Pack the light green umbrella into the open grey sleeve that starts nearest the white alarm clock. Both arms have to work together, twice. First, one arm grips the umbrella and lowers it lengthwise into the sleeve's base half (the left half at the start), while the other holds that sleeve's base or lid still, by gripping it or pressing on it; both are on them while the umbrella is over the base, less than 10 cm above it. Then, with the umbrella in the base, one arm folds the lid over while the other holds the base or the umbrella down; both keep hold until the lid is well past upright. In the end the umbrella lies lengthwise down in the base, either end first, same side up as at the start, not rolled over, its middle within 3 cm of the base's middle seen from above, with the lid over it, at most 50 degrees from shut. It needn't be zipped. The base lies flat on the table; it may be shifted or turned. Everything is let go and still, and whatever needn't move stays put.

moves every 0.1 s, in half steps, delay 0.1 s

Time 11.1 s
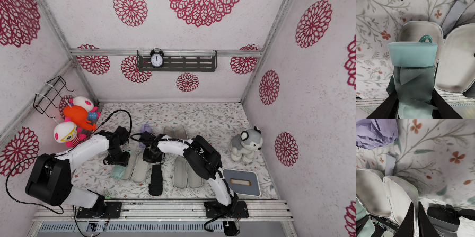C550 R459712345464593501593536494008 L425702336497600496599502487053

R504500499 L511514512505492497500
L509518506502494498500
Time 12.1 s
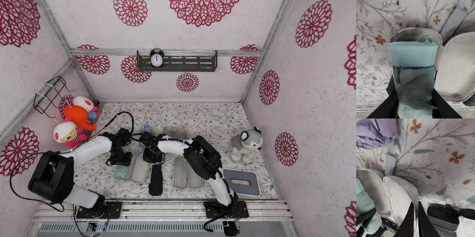C550 R459712345464593501593536494008 L426706337498600498599502488053

hold
hold
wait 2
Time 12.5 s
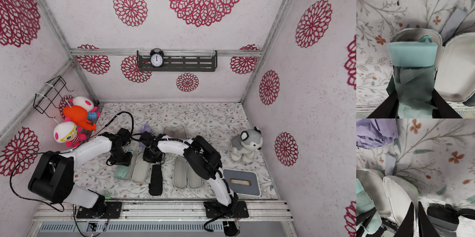C550 R459712345464593501593536494008 L426706337498600498599502489053

R502498500 L507514505
R502494500 L510528510
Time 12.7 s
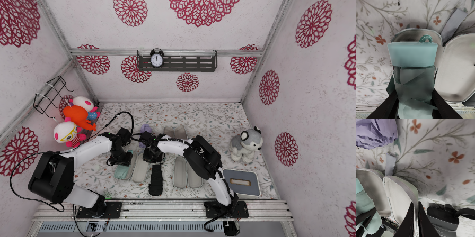C550 R459712345464593501593536494008 L426706338498600498599502490053

R502492500 L510536508
R502488500 L505536507
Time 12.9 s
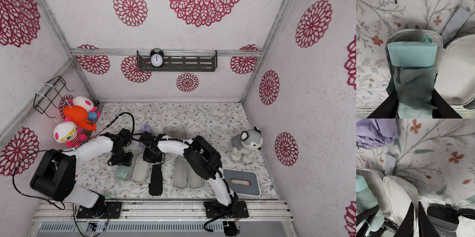C550 R459711345465593501593535494008 L427710338498600497599501490053

R502486500 L503526505
R502486500 L501520504
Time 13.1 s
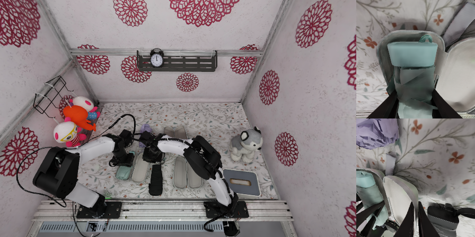C550 R458711345464593501593536494008 L428712338499600498599501490053

R502488498 L501514504
R504488497 L500512502
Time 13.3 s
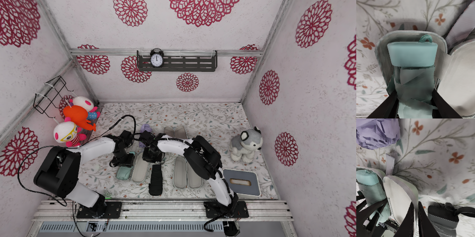C550 R458711345465594501593535494008 L428713338499600498599501490053

R504490497 L500508500500502500514
R504490499 L498506500500502500514
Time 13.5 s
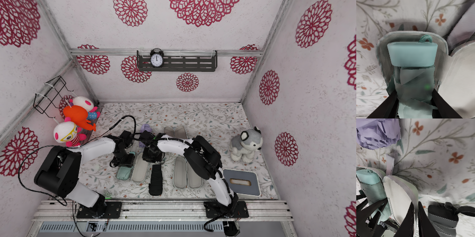C550 R459710345465594501593535494008 L428713338499600498599501490057

R504490499 L500506498500502500509
R502490500 L500508498
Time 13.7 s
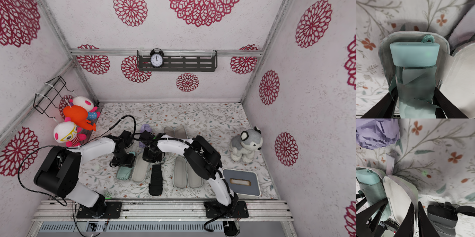C550 R459711345465594501593535494008 L427713339498600499599502490064

R502490498 L500508498
R502490498 L500508498
R502490498 L500478498
R502490498 L500454498
R502490498 L500436500
